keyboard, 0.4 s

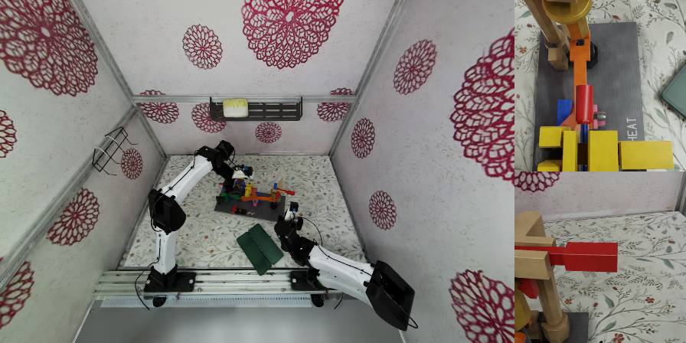R 149 721 383, 18 20 96, 98 1 -18, 0. L -63 679 475, 62 78 -9, -21 5 -98, 86. Camera 887, 0 77 64, 100 0 0

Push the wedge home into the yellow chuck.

L> f1
